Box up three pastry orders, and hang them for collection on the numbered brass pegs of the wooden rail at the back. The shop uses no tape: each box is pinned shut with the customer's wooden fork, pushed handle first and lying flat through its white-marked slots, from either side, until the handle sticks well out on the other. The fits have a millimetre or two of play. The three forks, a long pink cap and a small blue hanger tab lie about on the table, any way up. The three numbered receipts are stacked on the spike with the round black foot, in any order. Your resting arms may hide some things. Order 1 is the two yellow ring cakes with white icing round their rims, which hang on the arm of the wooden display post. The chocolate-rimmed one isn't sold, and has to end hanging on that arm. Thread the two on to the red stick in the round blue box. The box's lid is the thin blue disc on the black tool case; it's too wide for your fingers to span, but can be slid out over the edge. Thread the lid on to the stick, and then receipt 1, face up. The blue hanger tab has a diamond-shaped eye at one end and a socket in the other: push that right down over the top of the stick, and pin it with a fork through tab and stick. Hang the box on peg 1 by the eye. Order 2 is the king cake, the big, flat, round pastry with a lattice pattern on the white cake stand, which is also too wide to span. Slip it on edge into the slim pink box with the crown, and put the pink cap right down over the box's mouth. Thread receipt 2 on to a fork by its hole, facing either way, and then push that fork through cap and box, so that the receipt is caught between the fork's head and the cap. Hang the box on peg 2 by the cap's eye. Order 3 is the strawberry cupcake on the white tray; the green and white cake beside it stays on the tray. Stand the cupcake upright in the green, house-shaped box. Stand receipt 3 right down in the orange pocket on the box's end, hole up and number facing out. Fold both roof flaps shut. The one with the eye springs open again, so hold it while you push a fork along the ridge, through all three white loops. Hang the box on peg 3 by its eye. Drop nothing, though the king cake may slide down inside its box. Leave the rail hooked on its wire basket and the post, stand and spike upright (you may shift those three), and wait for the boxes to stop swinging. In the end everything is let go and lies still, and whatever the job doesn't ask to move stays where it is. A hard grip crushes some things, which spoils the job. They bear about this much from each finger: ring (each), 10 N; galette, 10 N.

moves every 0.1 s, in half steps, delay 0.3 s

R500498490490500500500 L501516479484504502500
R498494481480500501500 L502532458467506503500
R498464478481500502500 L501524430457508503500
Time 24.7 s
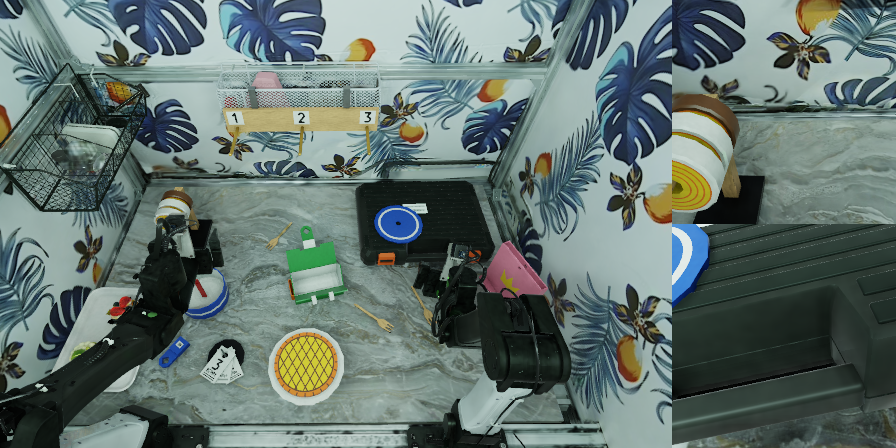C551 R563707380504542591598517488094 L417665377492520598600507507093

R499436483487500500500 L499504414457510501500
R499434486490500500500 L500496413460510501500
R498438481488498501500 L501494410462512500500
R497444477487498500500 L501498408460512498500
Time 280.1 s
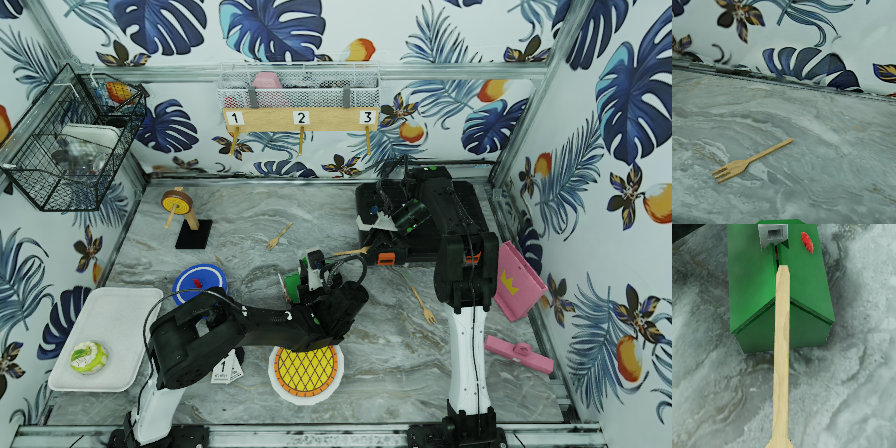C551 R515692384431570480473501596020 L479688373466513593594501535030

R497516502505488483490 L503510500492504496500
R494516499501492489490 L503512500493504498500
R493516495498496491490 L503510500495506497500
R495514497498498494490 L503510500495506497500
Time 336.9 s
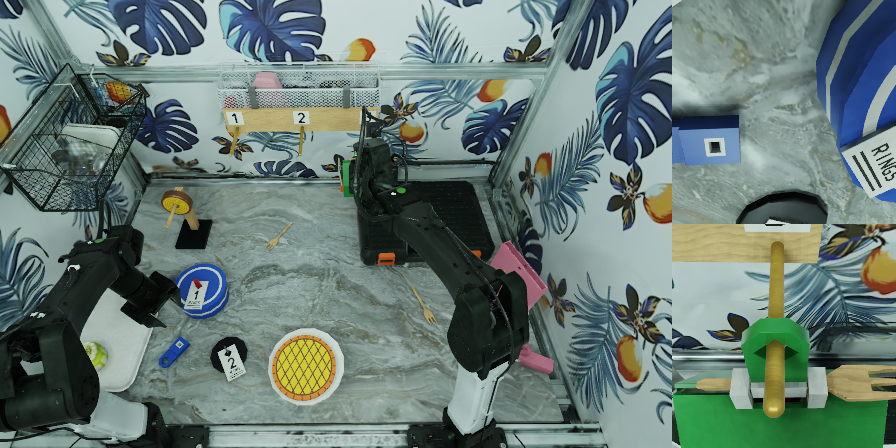C551 R516648412502543590600498498047 L403697342522598503545488588049

L506484485506438482500
L507482487506438482500
L507484487506438482500
L507484487505438483500
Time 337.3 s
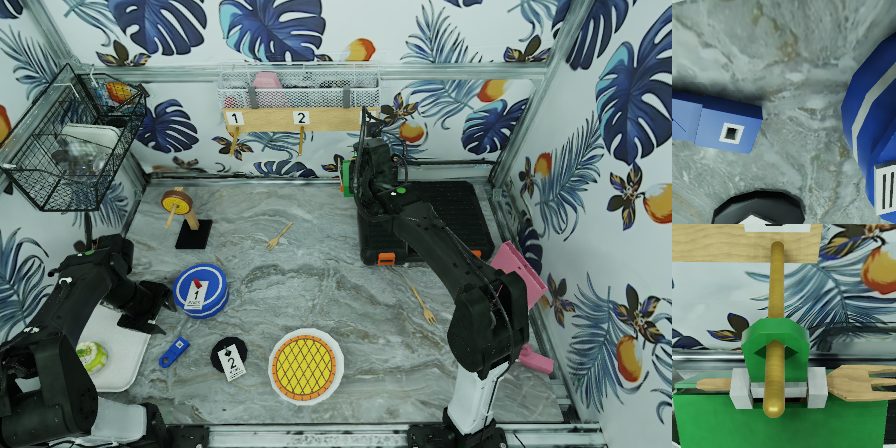C551 R516648412502543590600498498047 L401698338524597507518489598049

L506486488504438482500
L506484488504438482500
L504486486505438481500
L506486485506440482500
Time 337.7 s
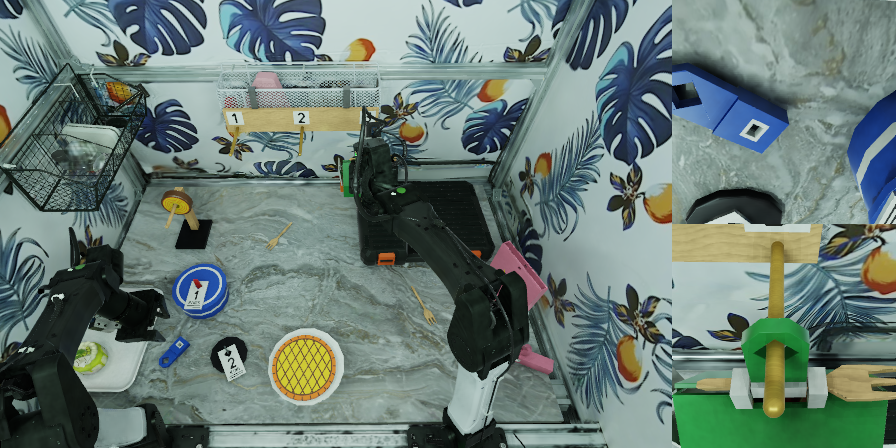C551 R516648412502543590600498498047 L400699335524596512489491599049

L508486484505440483500
L507486487505440483500
L506486485505438483500
L504488486505438483500
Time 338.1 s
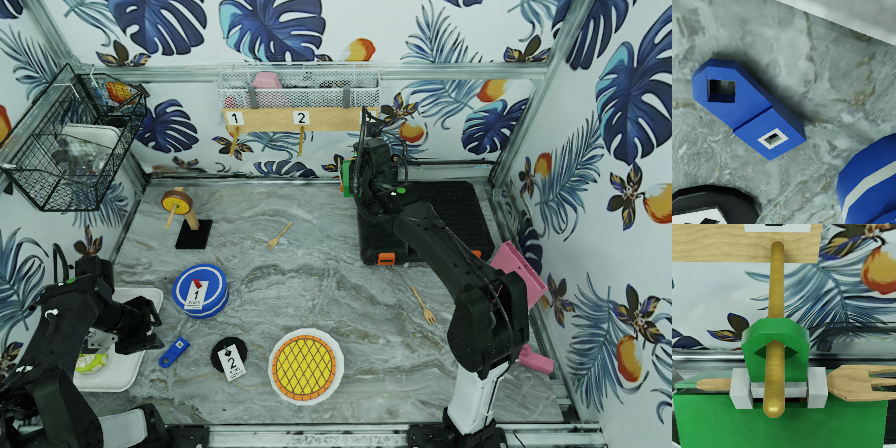C551 R516648412502543590600498498047 L398699331524596516461494592049

L504492489508442484500
L503496495509448485500
L503506500511462489500
L505510506514474492500
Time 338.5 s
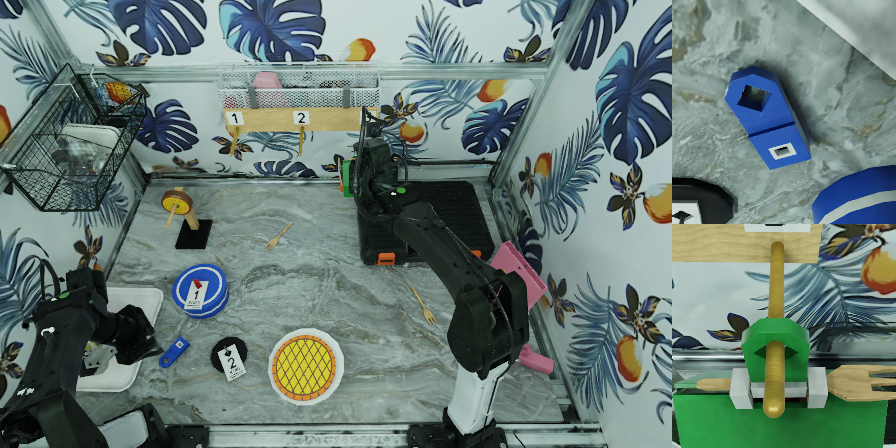C551 R516648412502543590600498498047 L397700328521595521437497577049

L506508511515484493500
L507506512515488493500
L508502514515492493500
L511502511512494493500
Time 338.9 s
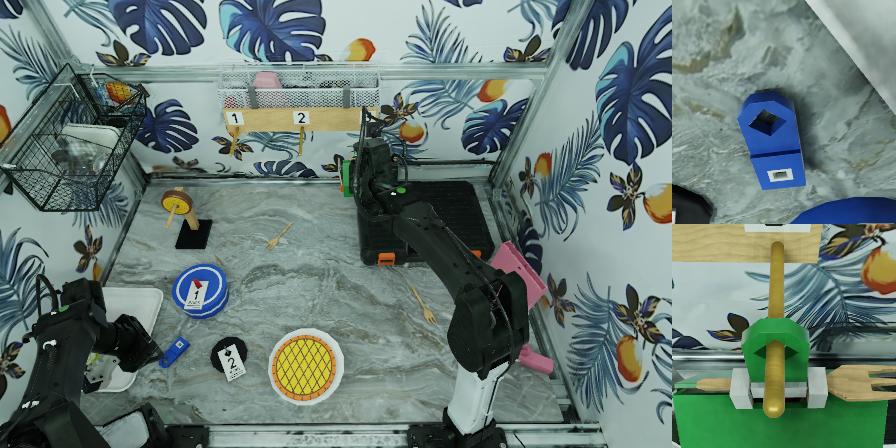C551 R516648412502543590600498498047 L396704326520595523426499567049

L511502511512496493500
L511498511512496493500
L513498507509496493500
L515498503508496491500
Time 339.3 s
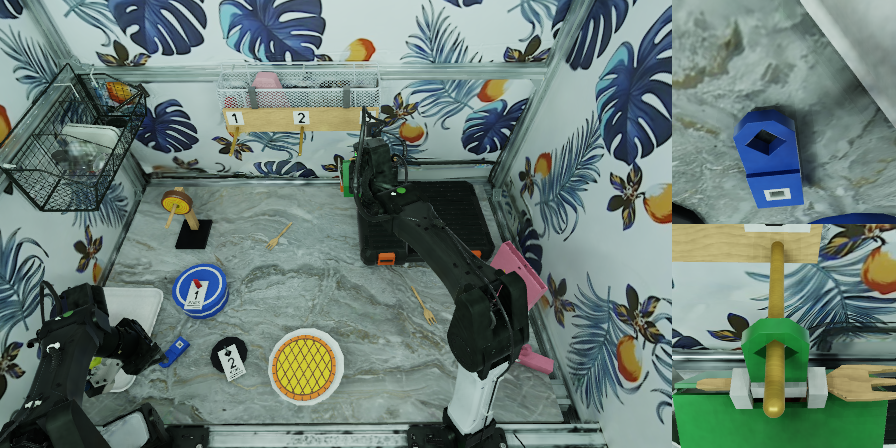C551 R516648412502543590600498498047 L396706326519595525425498566049

L515496503507496489500
L515494503508496491500
L515490506508496491500
L515490506508496491500
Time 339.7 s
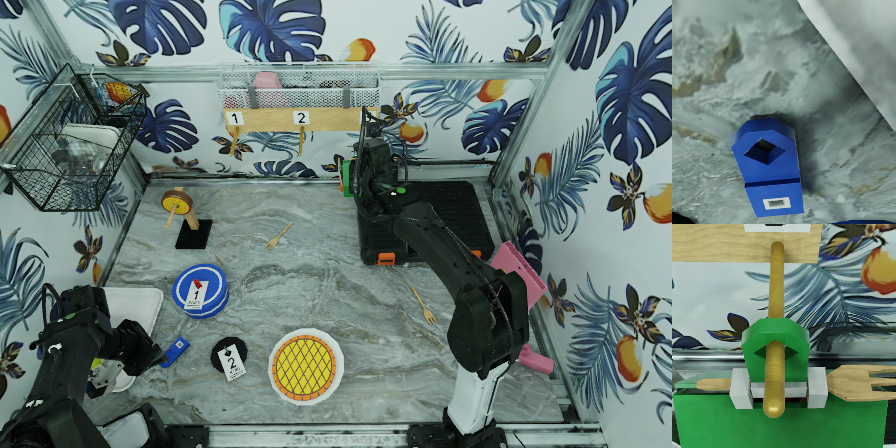C551 R516648412502543590600498498047 L396708325519595525425498566049

L513490507508498491500
L513490507508498491500
L512490506509498493500
L508492504506498495500
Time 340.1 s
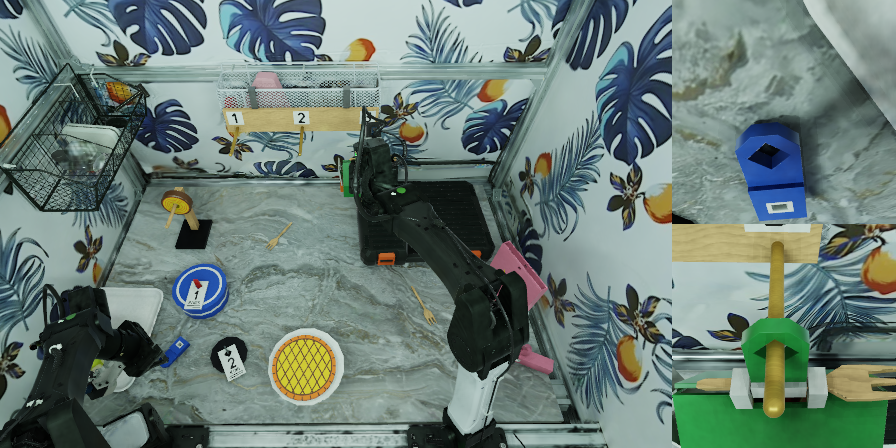C551 R516648412502543590600498498047 L396708325519595525424498565049

L505494503
hold
hold
hold
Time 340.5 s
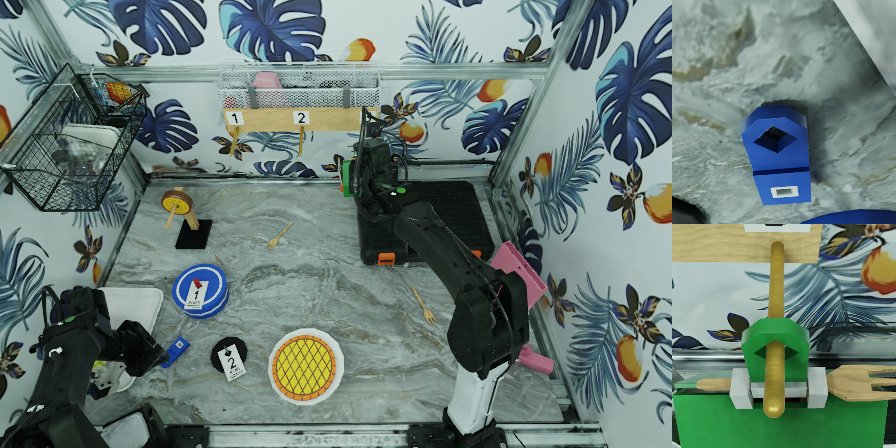C551 R516648412502543590600498498047 L398707326522593528424499565049

hold
L493510511504500502500
L488520520508498504500
L490536513505498503500
L494544505
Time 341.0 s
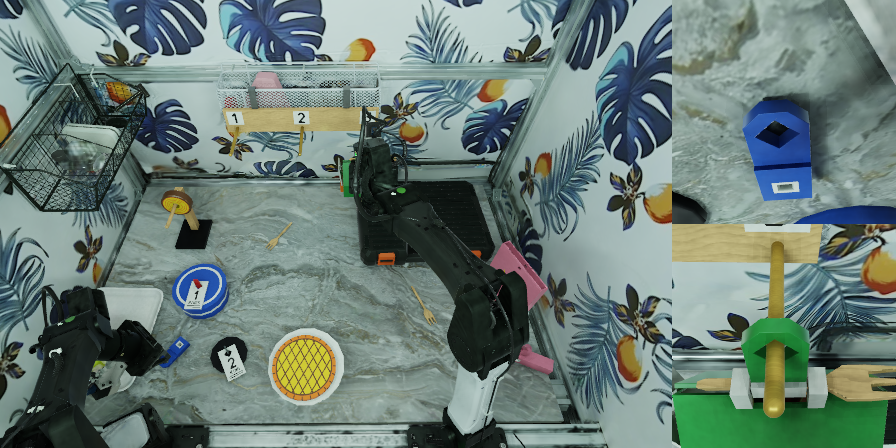C551 R516648412502543590600498498047 L398706326522593529423499564049

L495536504501498502500
L495530504
L495526504500498500500
L496526501
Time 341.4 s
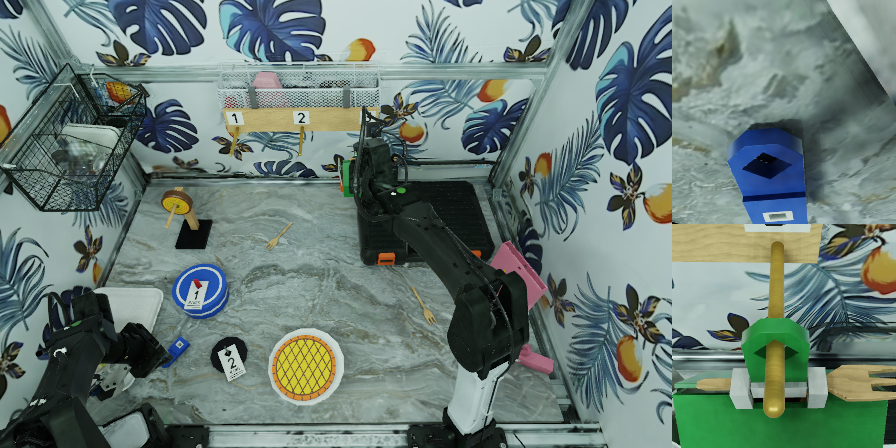C551 R516648412502543590600498498047 L398712327522593530423498564049

L497524500
L497522500
L498518501
L500518497497500500500
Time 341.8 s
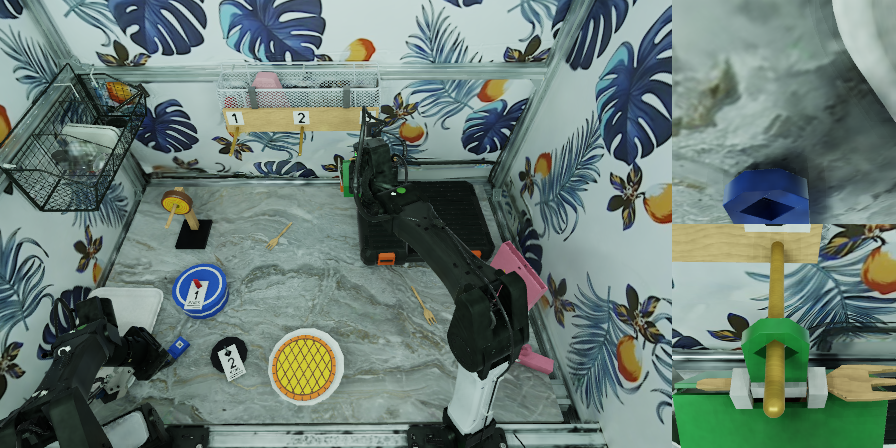C551 R516648412502543590600498498047 L397716327522593530423498563049

L502516493496500498500
L502512493
L501508494
L500506497
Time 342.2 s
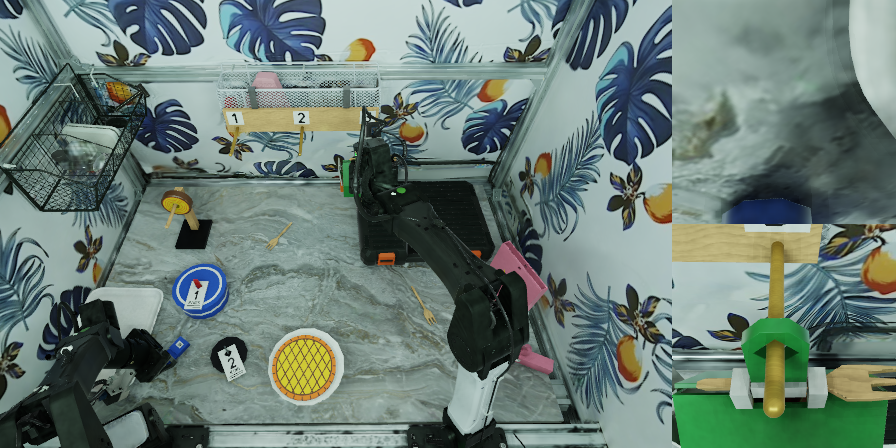C551 R516648412502543590600498498047 L397718327522593529423498563049

L500506497
L500506497
L502506496
L502504496
hold
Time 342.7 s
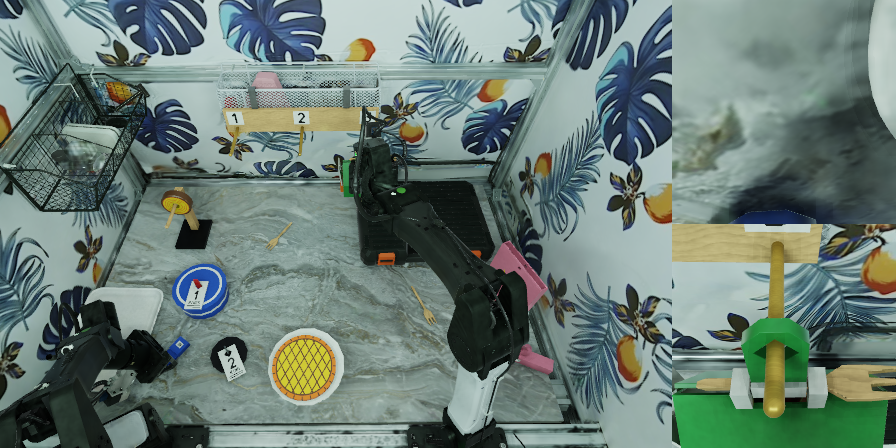C551 R516648412502543590600498498047 L397719326522593529423499563049

hold
hold
L500500500500500500495
L500500500500500500495
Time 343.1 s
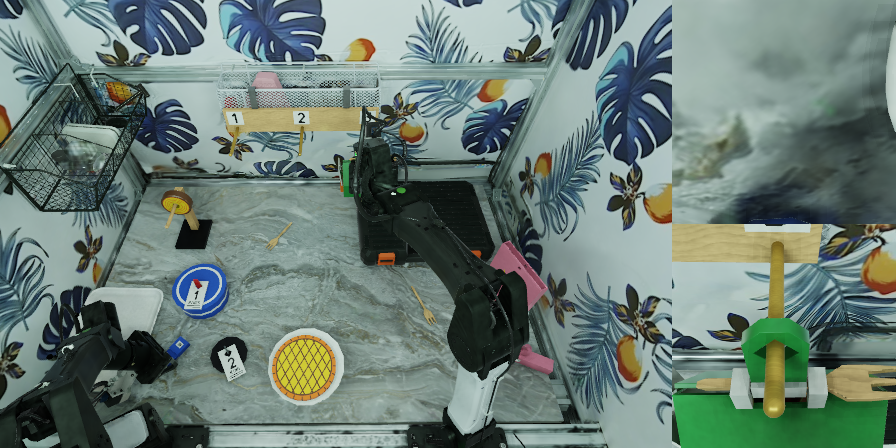C551 R516648412502543590600498498047 L398719326523593528423500563049

L500500500500500500490
L500500500500500500490
L500500500500500500490
L500500500500500500490
L500500500500500500490
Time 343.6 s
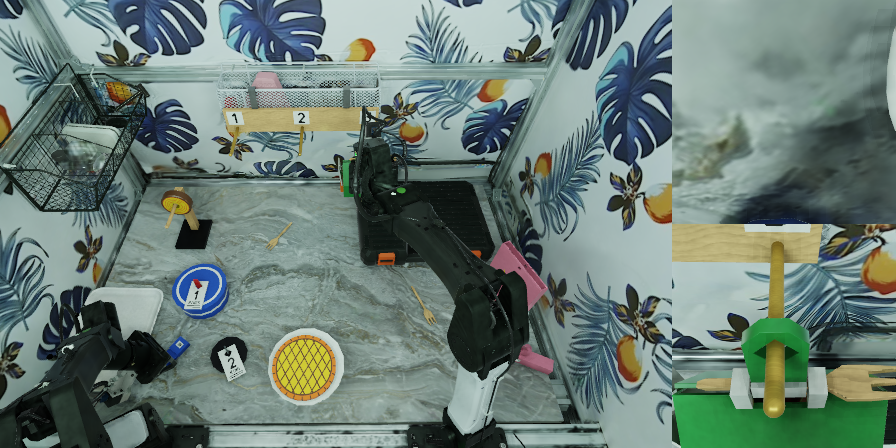C551 R516648412502543590600498498047 L398719326523593528423500563036

L500500500500500500490
L500500500500500500495
L500500500500500500495
L500500500500500500495
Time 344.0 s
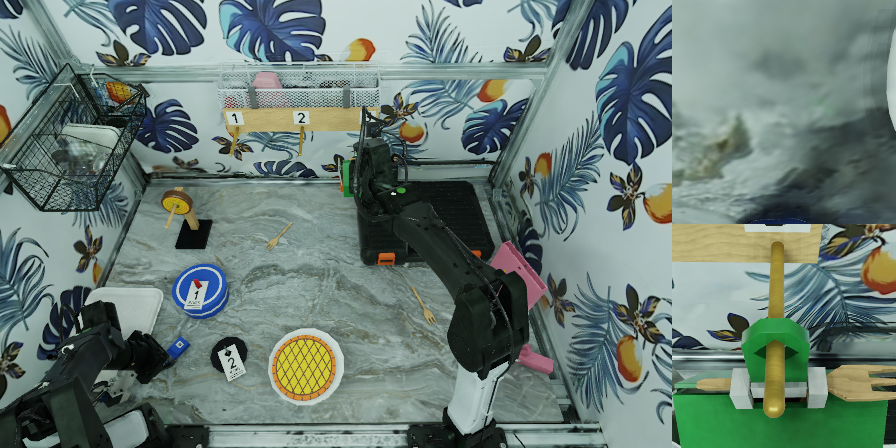C551 R516648412502543590600498498047 L398719326523593528423500563031

L500500500500500500505
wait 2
R480516485492494509500 L502486499
R461530470484490515500 L502472499499502498500
R438538454478484520500 L504456492496502498500
R425540444477482523500 L504442492496502498500
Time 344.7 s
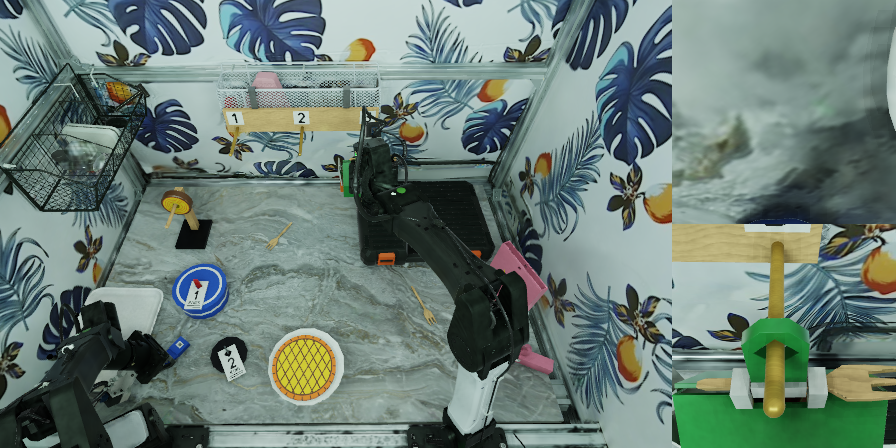C551 R516648412502543590600498498047 L398719326523593528423500563031

R424538440476482524500 L505436491496502498500
R426534439476482524500 L504436492498502501500
R429530436477482523500 L500438497499504506500
R428526435479482525500 L495436504502506509500
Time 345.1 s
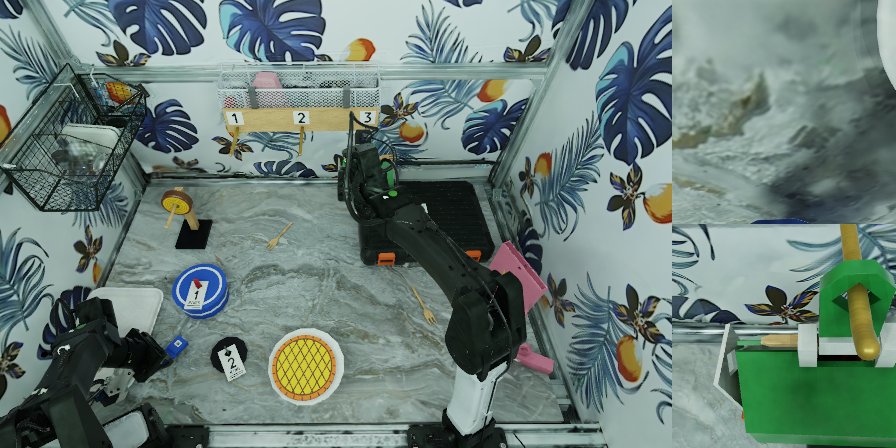C551 R503653405489552585599509508047 L398712325524594526422502563031

R448520447482488519500 L495450504502506509500
R450526453481488518500 L492456509505510516500
R447536455480488516500 L493462513509514521500
R437548453477486516500 L487456523511518527500
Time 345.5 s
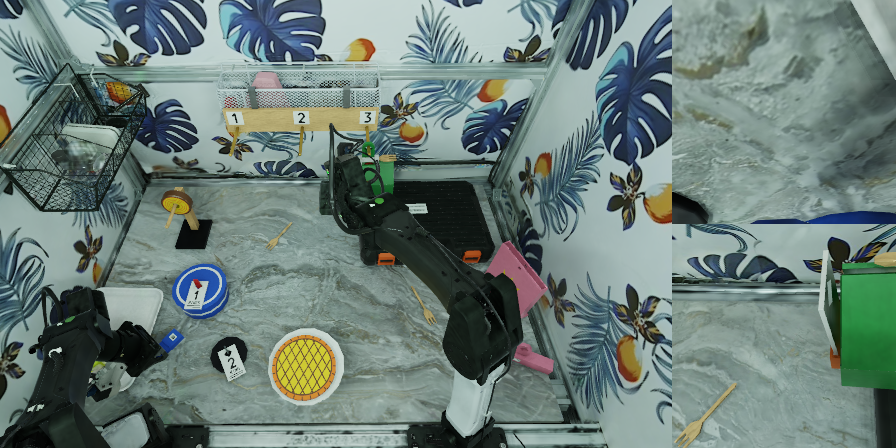C551 R493657398477557579597519514047 L398705326523593528422500563031

R445548457480488513500 L483458524511514524500
R441550455478486515500 L486462524513516526500
R436552454477486516500 L491468520511518527500
R426548451476484519500 L493466523514522530500
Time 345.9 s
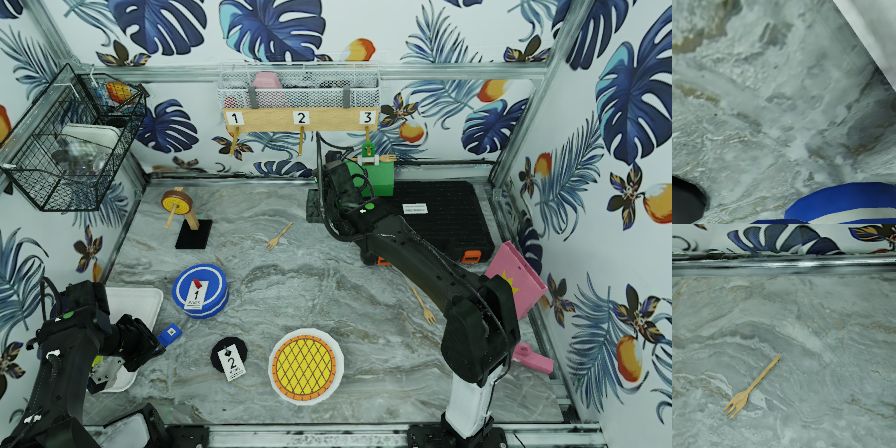C551 R484659392468560573594528519047 L397701328517594530427492568031

R435546460480486516500 L490466523512518528500
R434548458480486516500 L489464524512518528500
R431550455478484517500 L488464527514520530500
R423548451478482520500 L491462530516524530500
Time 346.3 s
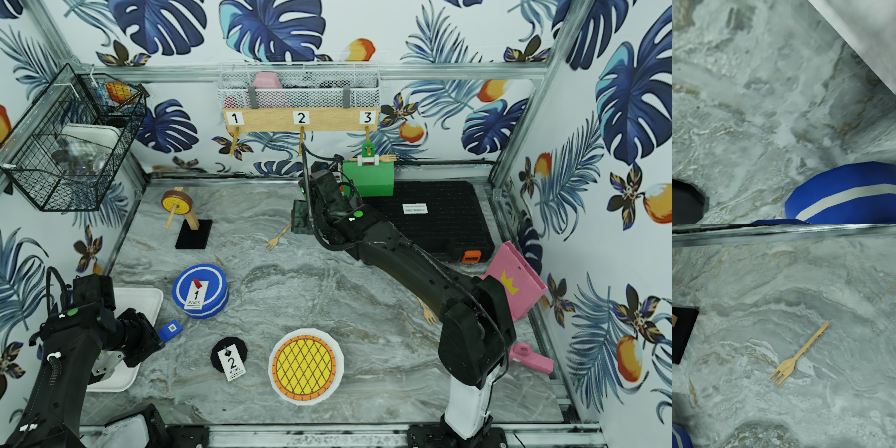C551 R474662385457563565590537523047 L398699329512595530434484574031

R434544458481484518500 L490462529517520528500
R432540456481486518500 L489460531518520529500
R430536453481484518500 L490458533518522532500
R419534446481482520500 L492456535519524534500
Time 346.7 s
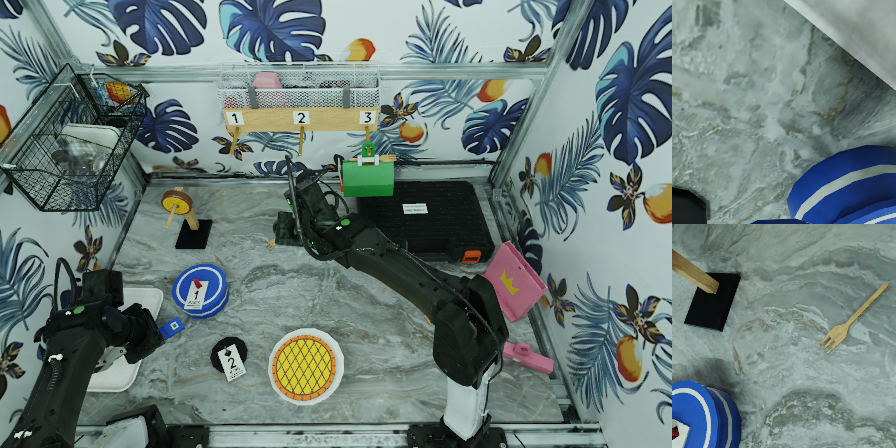C551 R464666378448564557585546526047 L399697331506595532444477580031

R437534456482486516500 L489458531517518528500
R437532456484486518500 L489456534519520531500
R437530453484484518500 L490454536520522532500
R436528454484484518500 L493452536520524532500
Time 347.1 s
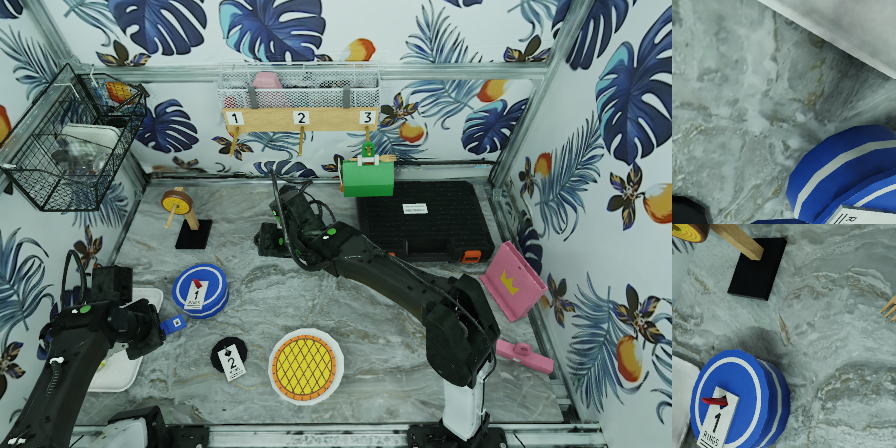C551 R454668370438562548578555529047 L400695333500594535456469584031

R436534451484484515500 L492446542524528537500
R440540456483484514500 L493442546525532541500
R451542464485486510500 L496438549528536545500
R459542471485488507500 L495434552529536546500
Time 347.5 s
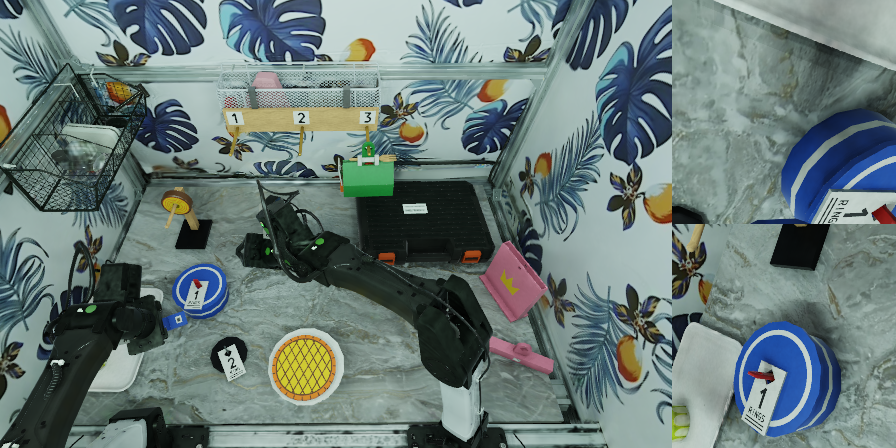C551 R445669364430559540571564531047 L400693335494592538470462587031

R473536478488492504500 L494442548527538547500
R480530485491494502500 L495452545524538550500
R487524490496496501500 L495452545526538549500
R492522493 L496452547526538549500
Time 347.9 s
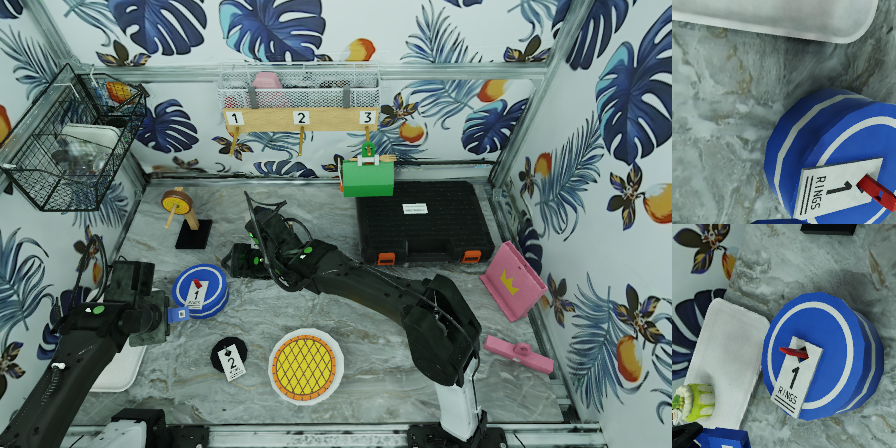C551 R439673359426558533567568530047 L402689339487588546495453588031

R493522495 L498454545526538549500
R496524495 L500452546526538549500
R496524495 L502454547527538547500
R496524495 L502452547528538549500
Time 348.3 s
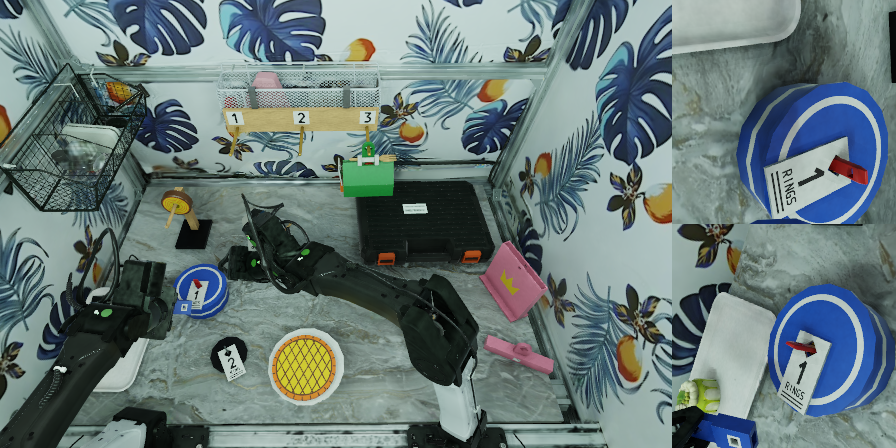C551 R438673359425558532566569531047 L403686344482581555522448583031

R496518495 L502452547530538548500
R498508497 L504450548530540548500
L506450549530540545500
L510448551530540545500
